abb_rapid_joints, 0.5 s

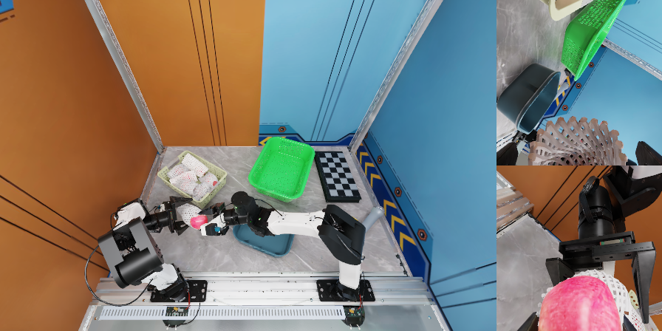R joints 62 109 71 25 -28 -52, 190 221 189, -1 97 -23, 71 17 69, 55. L joints 34 85 47 -73 74 -7, 246 275 159, 46 -85 -26, 52 2 85, 92. Camera -135 50 879, 65 0 -76, 0 -100 0
T_ROB_R: MoveAbsJ [62.1,109.4,70.7,25.3,-27.6,-51.9], vmax, fine, tool0;
T_ROB_R: g_MoveTo 55.4;
T_ROB_L: MoveAbsJ [34.3,85.2,47.4,-73.0,74.1,-6.6], vmax, fine, tool0;
T_ROB_L: g_MoveTo 91.6;

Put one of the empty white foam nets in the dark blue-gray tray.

T_ROB_R: MoveAbsJ [62.1,109.4,70.7,25.5,-27.6,-51.9], vmax, fine, tool0;
T_ROB_R: g_MoveTo 14.5;
T_ROB_L: MoveAbsJ [34.4,86.1,48.1,-73.3,74.3,-5.8], vmax, fine, tool0;
T_ROB_L: g_MoveTo 51.6;
